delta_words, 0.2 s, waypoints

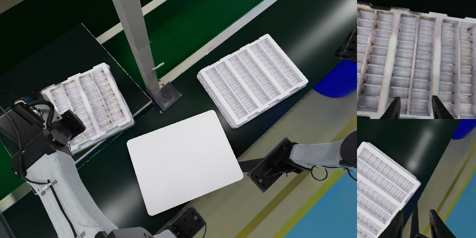R 490 495 330, 15 93 35, 93 -2 -36, 37. L -330 565 145, -27 83 50, 82 -7 57, 44. Camera 733, 0 96 26, 100 0 0

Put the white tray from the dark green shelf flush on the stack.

R left 3 up 8 near 2 tipaway 2 open 1 L left 18 away 16 tipaway 2 cw 5 tipleft 5 close 1
